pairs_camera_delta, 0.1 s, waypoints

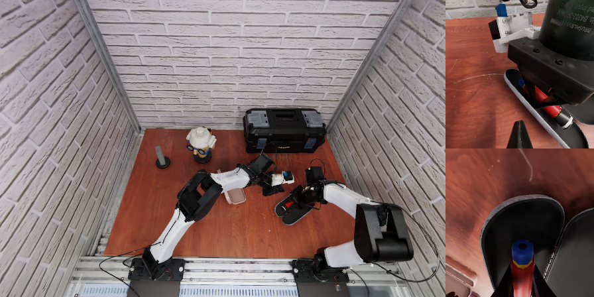R 310 246 916, -32 43 84, 56 81 -20, 18. L 266 187 907, 80 44 41, -10 78 -62, 0. Camera 900, 2 -62 -78

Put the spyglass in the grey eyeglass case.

R: position x=-2 y=+6 z=+4 rotation rx=+0.3 ry=+0.2 rz=+0.9 grip=-14 | L: position x=+0 y=+0 z=+0 rotation rx=+0.2 ry=+0.3 rz=+0.2
